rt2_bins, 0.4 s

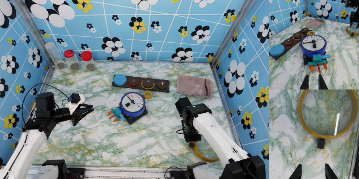R 175 -301 100, -2 -27 -96, -100 -6 4, 37. L 254 172 215, 44 -84 -33, -89 -46 0, 15. Camera -93 -31 884, 56 1 -83, 2 -100 1

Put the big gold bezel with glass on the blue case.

0 122 125 109 125 126 118 151 128 128 128 128 128 128 213
